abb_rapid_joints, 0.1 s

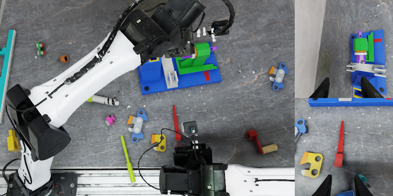R joints 88 72 29 -38 39 76, 111 -116 54, 63 10 -77, 15 -99 0, 38. L joints -50 119 121 -52 -9 41, 372 -101 244, 52 -40 -75, -85 -14 -51, 52. Camera 3 6 815, 32 -1 -95, -1 -100 1
T_ROB_R: MoveAbsJ [88.5,72.4,29.3,-38.4,39.1,76.4], vmax, fine, tool0;
T_ROB_R: g_MoveTo 38.1;
T_ROB_L: MoveAbsJ [-50.4,119.3,121.0,-52.2,-8.7,41.3], vmax, fine, tool0;
T_ROB_L: g_MoveTo 51.9;

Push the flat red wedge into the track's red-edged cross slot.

T_ROB_R: MoveAbsJ [90.9,78.6,31.9,-38.6,45.3,84.2], vmax, fine, tool0;
T_ROB_R: g_MoveTo 38.0;
T_ROB_L: g_MoveTo 52.0;
